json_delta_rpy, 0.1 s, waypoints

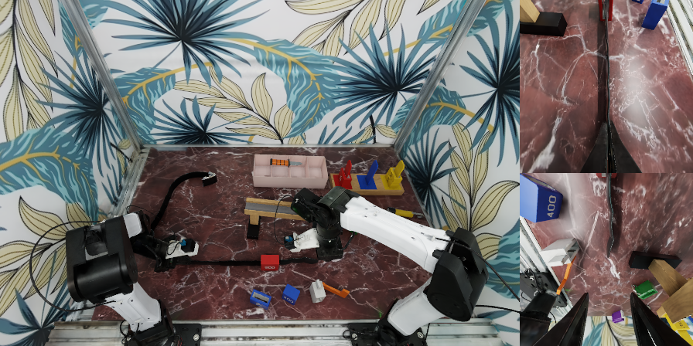R 203 -147 125, 3 -16 -99, 100 3 3, 52. L 206 270 30, -2 -66 -75, -100 3 0, 3. Camera -116 55 865, 63 -1 -77, -1 -100 1

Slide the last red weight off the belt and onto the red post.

{"right": {"position": {"x": -2.0, "y": 40.2, "z": -7.3}, "rotation": {"roll": -0.1, "pitch": 1.2, "yaw": -2.7}}, "left": {"position": {"x": 0.0, "y": 0.0, "z": 1.0}, "rotation": {"roll": 0.0, "pitch": 0.2, "yaw": 0.3}, "grip": 0.00}}
